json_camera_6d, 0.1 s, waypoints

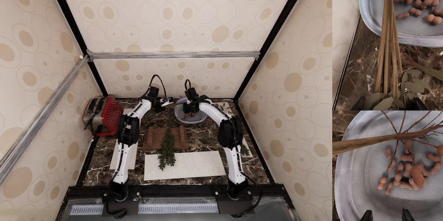R 160 -3 1009, -10 19 98, 99 -3 11, 34. L -18 -29 1041, 47 14 87, 24 93 -28, 52. Camera 896, 0 -64 -77
{"right": {"position": [0.160, -0.003, 1.009], "rotation": [-0.054, -0.981, 0.188, 0.993, -0.034, 0.112], "gripper": 0.034}, "left": {"position": [-0.018, -0.029, 1.041], "rotation": [0.853, -0.334, -0.400, 0.235, 0.932, -0.275], "gripper": 0.052}}

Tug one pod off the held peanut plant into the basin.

{"right": {"position": [0.199, -0.024, 0.988], "rotation": [-0.322, -0.943, 0.089, 0.932, -0.299, 0.205], "gripper": 0.035}, "left": {"position": [-0.018, -0.029, 1.041], "rotation": [0.853, -0.334, -0.401, 0.236, 0.932, -0.275], "gripper": 0.013}}
